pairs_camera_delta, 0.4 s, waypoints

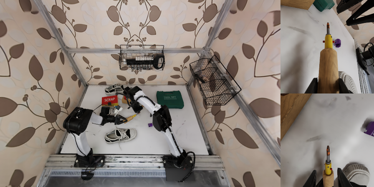R -25 139 914, 9 59 80, 49 67 -55, 34. L -122 221 928, 96 14 26, 25 4 -97, 30. Camera 912, -1 -63 -77

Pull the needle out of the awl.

R: position x=+4 y=+34 z=+38 rotation rx=+0.4 ry=-0.5 rz=-0.7 grip=-1 | L: rotation rx=+0.1 ry=+0.0 rz=+0.0 grip=-30
